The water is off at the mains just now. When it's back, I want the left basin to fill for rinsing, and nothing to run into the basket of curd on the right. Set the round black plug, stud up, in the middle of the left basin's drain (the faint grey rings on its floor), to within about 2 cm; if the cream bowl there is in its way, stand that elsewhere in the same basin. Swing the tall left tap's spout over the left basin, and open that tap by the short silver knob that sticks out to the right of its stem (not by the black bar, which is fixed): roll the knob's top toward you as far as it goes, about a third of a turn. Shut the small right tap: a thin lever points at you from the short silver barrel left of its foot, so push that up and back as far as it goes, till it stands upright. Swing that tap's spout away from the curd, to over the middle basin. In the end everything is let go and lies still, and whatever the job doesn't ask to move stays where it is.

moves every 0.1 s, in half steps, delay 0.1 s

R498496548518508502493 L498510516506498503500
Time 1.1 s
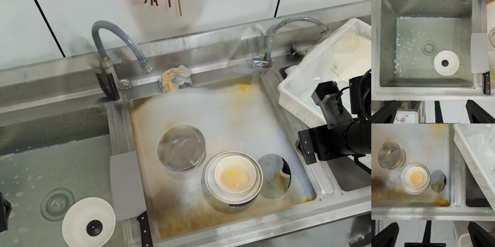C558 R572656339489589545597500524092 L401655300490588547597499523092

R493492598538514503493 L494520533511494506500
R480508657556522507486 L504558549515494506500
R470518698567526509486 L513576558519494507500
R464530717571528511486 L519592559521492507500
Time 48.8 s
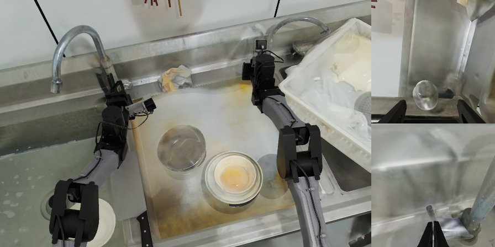C558 R561716459503530595600499497003 L446711423499504600518598496069

R500494500 L506466499
R500494500 L504468499
R498494500 L504468499
R500494500 L504468499
R500494500 L504468499
R500494500 L504468499
R498494500 L504470499
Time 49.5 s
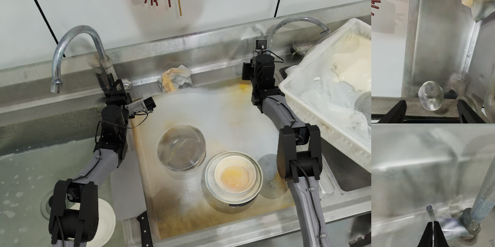C558 R561716459503530595600499497003 L446708423499503600518598497069

R500494500 L506478501
R500494500 L504494501
R500494500 L504508501
R500494500 L504510501
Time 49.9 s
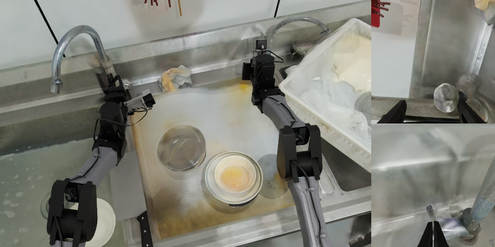C558 R561716459503530595600499497003 L446705423500502600518598498069

R500494500 L504510501
R500494500 L504510501
R500494500 L504508501
R498494500 L504508501
R500496500 L504506501
R500496500 L502506500
R502496500 L502506500
R500496502 L503502496502502500514
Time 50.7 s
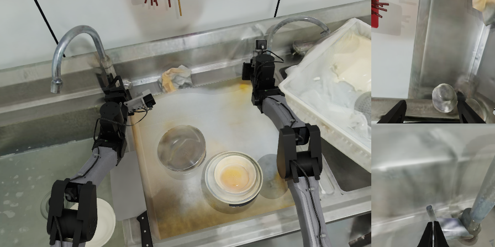C558 R561716459503530595600499497003 L446706423500503600518598497069

R499496504 L501500492504502499514
R499494504 L501492478506500499508
R501494504 L498472466508500499500
R501482496504500501500 L501434450514500498500
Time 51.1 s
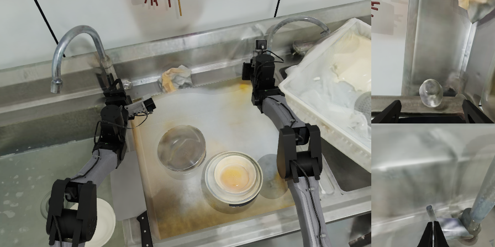C558 R561716459503530596600499497003 L446712420500509600517598491083

R498470488508500503500 L504400442519500496500
R495450459508500501540 L506382422519500496500
R495430433502500500540 L508382406517498496500
R496384405506500501540 L506396396512498498500
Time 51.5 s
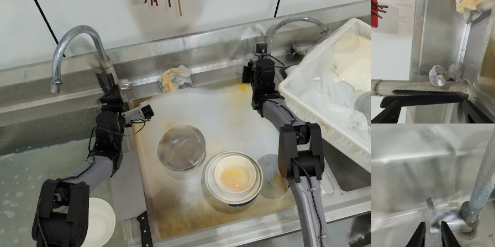C558 R561719453503531595600499497043 L447702407502510599516598490083

R492330394516500502540 L506410394510498497500
R499302387522498501540 L501432417508496497500
R505300388524496501521 L496448437508496497500
R558334415522500499506 L494468469508494497500
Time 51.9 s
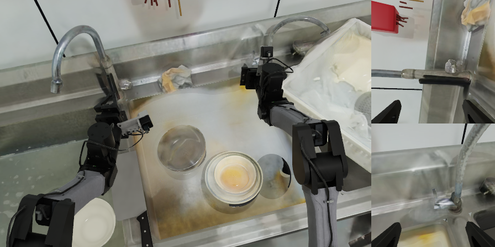C558 R556698440497522598600502503091 L449690392504510599516598490083

R500500500500500500500 L500500500500500500500
R500500500 L500500500
R503504537504508499500
R512554504488508496500
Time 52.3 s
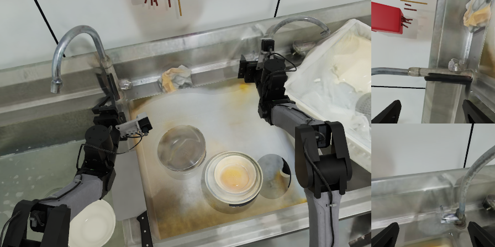C558 R557692440495515599600503505092 L448689390504509599516598490083

R510556499484506498500
R510546497486506498500
R510544497486506498500
R508544497486506498500
R513532494484506496500
R517518490485508494500
R525476481489510492500
R528434471491510491500
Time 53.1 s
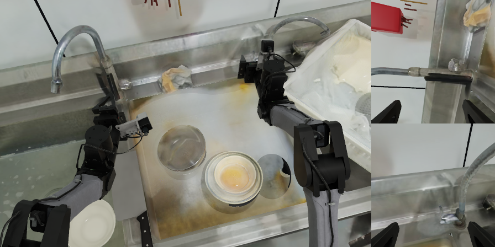C558 R557693440496516599600502504092 L448689390504509599516598490083

R553404465495510491500
R575380463503510492500
R615412469503510494500
R641464474497510494500
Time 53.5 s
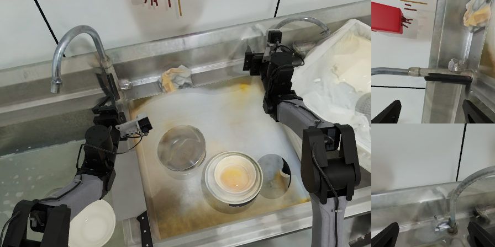C558 R565675437500508600600501500092 L448689390504509599516598490083

R650514479489508494500
R640530482488506496500
R627522482490504497500
R621514484494502497500
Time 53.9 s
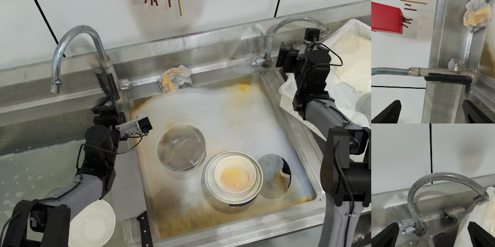C558 R591677435508510599600500492092 L448689390504509599516598490083

R599514485494502497500
R578520486492504497500
R539524493490500499500
R510526497488498498500
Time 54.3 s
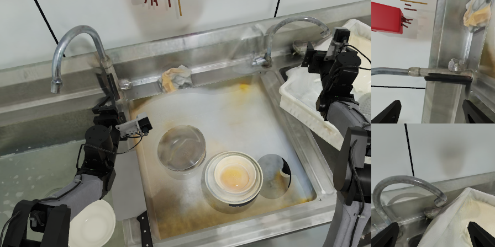C558 R607675433513508599599499487092 L448689390504509599516598490083

R498528498488496498500
R494528499488496498500
R496528499488496500500
R496528499488498500500
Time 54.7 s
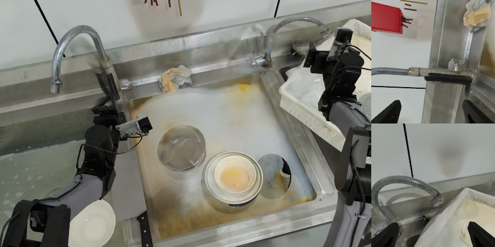C558 R607675433512508599599499488092 L448689390504509599516598490083

R496528499488498500500
R496528499488498500500
R498528498488498500500
R498528498488498500500
R498528500488498500500
R496528499488498500500
R496528499488498500500
R496528499488498500500
R498528500488498500500
R498528500488498500500
R498528498488498500500
R498528500488498500500
R498528500488498500500
R498528500488498500500
R498528500488498500500
R498528500488498500500
R498526500490498501500
R498522500492500501500
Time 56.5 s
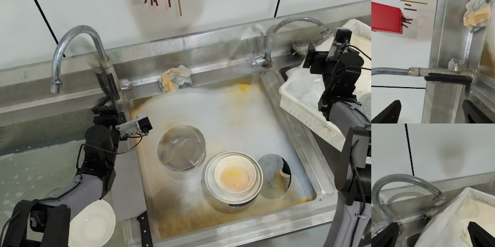C558 R606676433511510599599499489092 L448689390504509599516598490083

R500516500494500501500
R500514500
R502512500
R500510500
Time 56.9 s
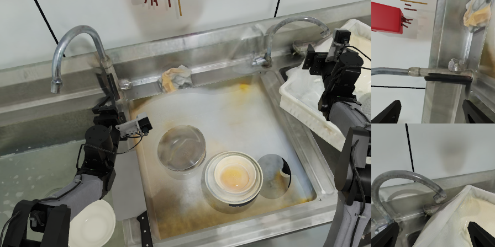C558 R606677433511511599599499489092 L448689390504509599516598490083

R500510500
R502508500
R500508500
R501512508
R502514516
R501516538
R503516557498498502500
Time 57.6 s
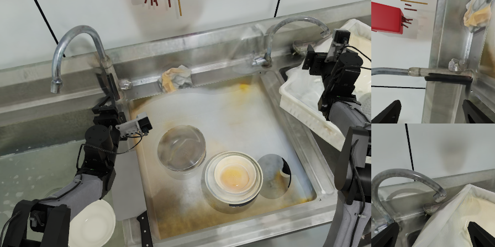C558 R606678435511511599599499489092 L448689390504509599516598490083

R503514567
R501516567
R499516566497498504500
R497518568
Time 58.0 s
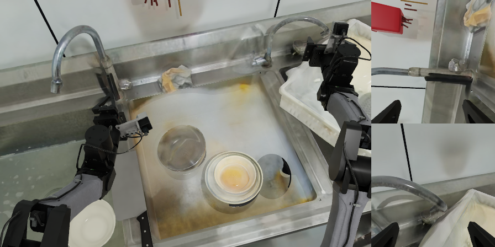C558 R609679447511509599599498490092 L448689390504509599516598490083

R488516561499498504500
R479516554499500504500
R463514536
R454508524499500504500
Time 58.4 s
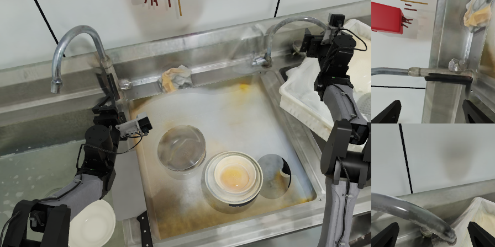C558 R606679455509507599600498491092 L448689390504509599516598490083

R458506513
R470502510
R471498502499500504500
R466494496499496504500
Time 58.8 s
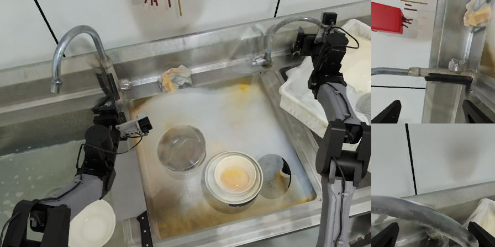C558 R604679455510507599600498490092 L448689390504509599516598490083

R458490478497492504500
R448486463495488505500
R441476446493482505500
R432450437496478503500
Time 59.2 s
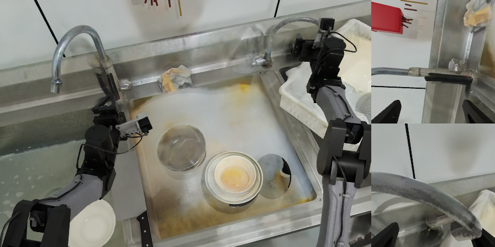C558 R601687451507516598600498493092 L448689390504509599516598490083

R441436430497478504500
R451430425500482502500
R450446423496484501500
R442470420490488499500
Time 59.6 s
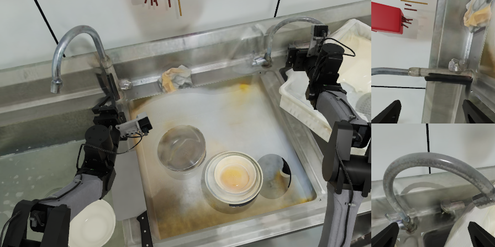C558 R593684440497522597600501503092 L448689390504509599516598490083

R426486422486490498500
R411494422482494498500
R402490433484500498500
R403484441488508498500
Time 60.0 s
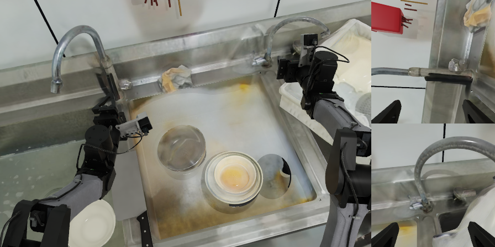C558 R579687429490532594600501510092 L448689390504509599516598490083

R405484455492514497500
R408488464496518499500
R410494480498520502500
R411498490498522502500
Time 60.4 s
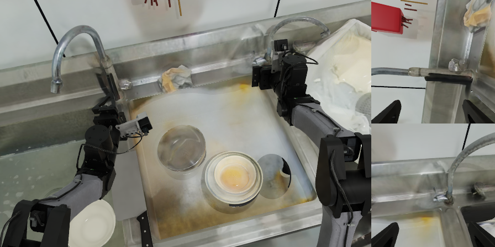C558 R558688425491536593599498511092 L448689390504509599516598490083

R412498509500522502500
R414502527500520502500
R435504538501518504500
R455512532499514504500
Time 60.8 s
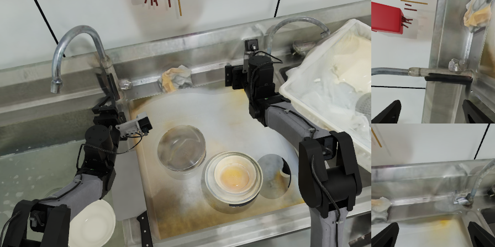C558 R540687427492534594600498509092 L448689390504509599516598490083

R491504507499514504500
R512490485501512504500
R529474451501512504500
R535462420501512504500
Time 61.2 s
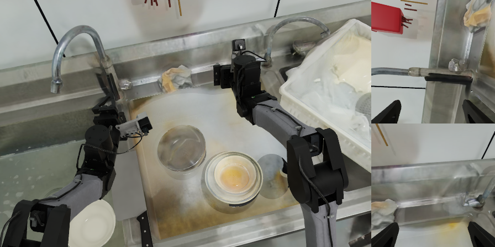C558 R536692426493537593600497509092 L448689390504509599516598490083

R540438396501510504500
R542414393505510505500
R546416383494508503500
R549442373478506501500
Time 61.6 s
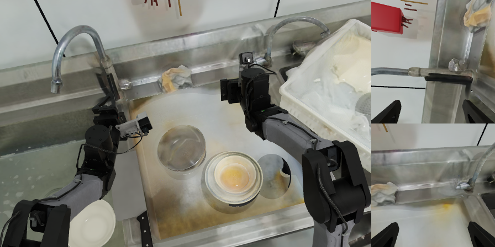C558 R542686410493540591600497509092 L448689390504509599516598490083

R552448368468504500500
R552452364462502501500
R544450393473504503500
R540450425483506504500
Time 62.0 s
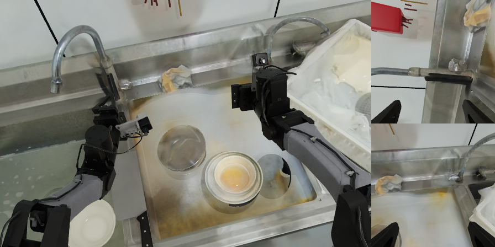C558 R547673393493549587599497510092 L448689390504509599516598490083

R528472457489506505500
R519486476494506503500
R514482486497506506500
R511474489501506506500
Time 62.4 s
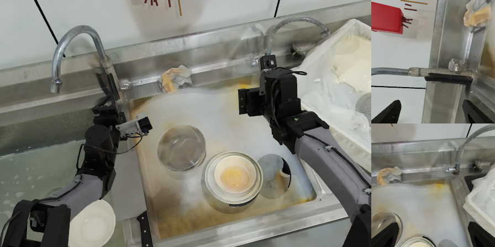C558 R549673388494555584599496510092 L448689390504509599516598490083

R511472491503506506500
R511468493505506507500
R511468493505506507500
R511468493505506507500
R511468493505506507500
R513468494505506507500
R513468494505506507500
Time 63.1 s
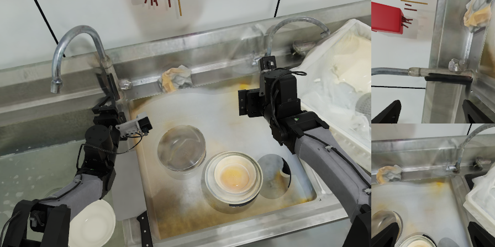C558 R549674388494555583599497510092 L448689390504509599516598490083

R511468495505504505500
R509470495505504505500
R509470495505504505500
R509470495505504505500
R509470495505504505500
R509470495505504505500
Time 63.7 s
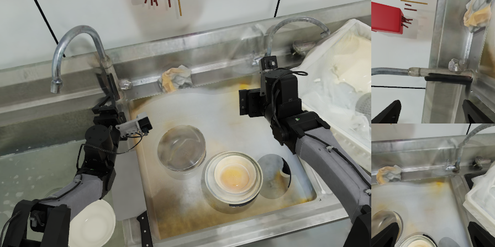C558 R550673387494555583600497509092 L448689390504509599516598490083

R506472497506504503500
R504480501
R502492500
hold
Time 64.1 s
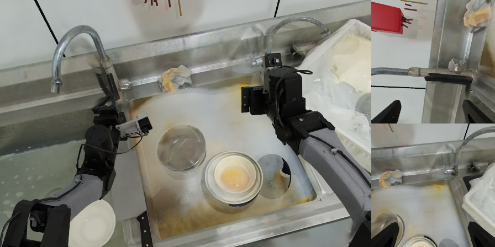C558 R550670387494553585600499508092 L448689390504509599516598490083

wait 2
R516492520509498495493
R531480538519494490493
R574478568533496482500
R605480594542496473500
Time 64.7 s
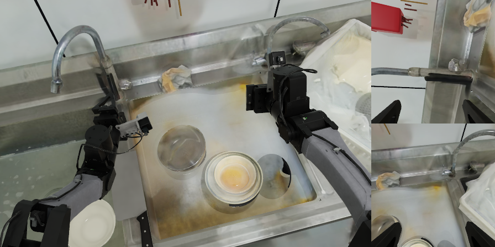C558 R556667390496548587600497506086 L448689390504509599516598490083

R625502605543498467500
R629532610537498464500
R625548607531498464500
R623542605533496464500
